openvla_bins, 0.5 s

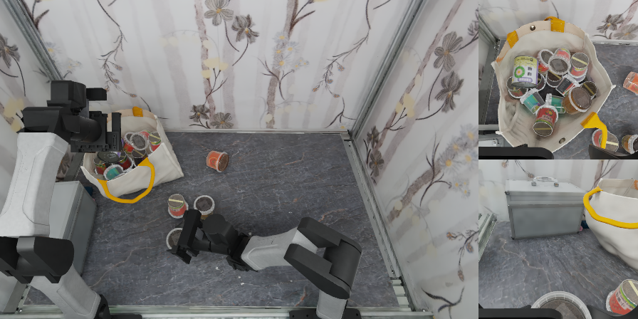R -190 238 830, -94 -4 34, 22 -82 52, 66. L -367 -25 780, -1 1 100, 100 -2 1, 74. Camera 895, 2 -62 -78

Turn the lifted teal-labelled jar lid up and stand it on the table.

127 143 146 125 129 129 87 128 128 128 128 129 127 254
